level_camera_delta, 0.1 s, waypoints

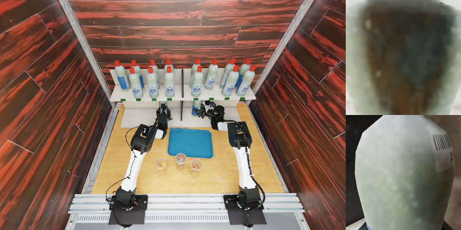R 176 799 724, -81 0 59, 59 0 81, 58. L -80 812 729, -5 1 100, 100 1 5, 58. Camera 902, -1 78 63, 100 1 0

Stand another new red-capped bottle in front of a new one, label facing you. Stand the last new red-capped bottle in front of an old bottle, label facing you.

R505501503498510500523 L504494497499505500523
